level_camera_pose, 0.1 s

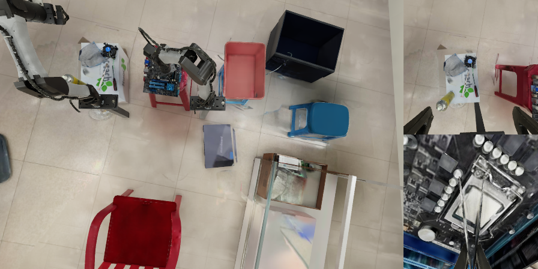R -127 1071 412, 0 100 0, 90 0 44, 11. L -551 770 530, 1 87 49, 100 1 -4, 93. Camera 1093, 7 100 6, 100 -7 0
R468768353500600500590500544011 L362692382501587549600501496093

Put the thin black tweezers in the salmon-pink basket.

R468766353500600500590500544004
